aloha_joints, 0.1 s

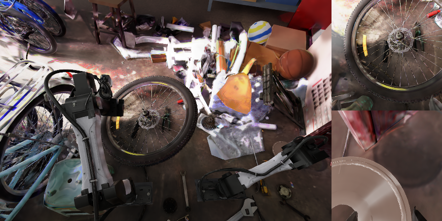R joints -73 145 70 27 -5 -5, 171 -708 61, 29 -61 -74, -91 -41 -2, 52. L joints 13 76 96 -78 12 18, 292 249 508, 57 -8 -82, -14 -99 0, 89. Camera -113 42 1089, 54 -2 -84, -5 -100 -1
[0.223, 1.323, 1.678, -1.360, 0.213, 0.308, 0.97, -1.270, 2.536, 1.225, 0.467, -0.090, -0.081, 0.57]

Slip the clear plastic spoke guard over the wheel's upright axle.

[0.223, 1.323, 1.678, -1.360, 0.213, 0.308, 0.98, -1.269, 2.506, 1.222, 0.482, -0.086, -0.071, 0.51]
